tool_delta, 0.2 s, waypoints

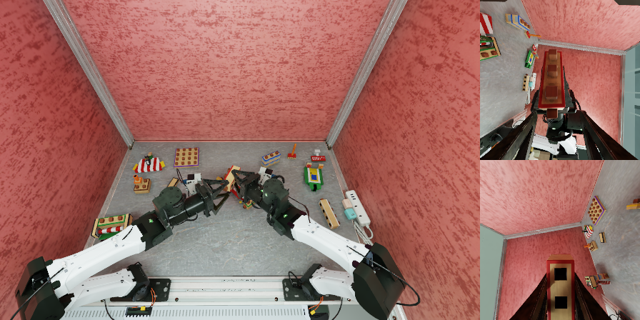R -11 617 433, -69 8 71, -5 99 -16, 31. L -40 596 363, 83 9 55, 1 -99 15, 63. Camera 893, 1 77 63, 100 -1 0

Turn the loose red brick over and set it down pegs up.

R501502500500501500487 L509494500503503499501
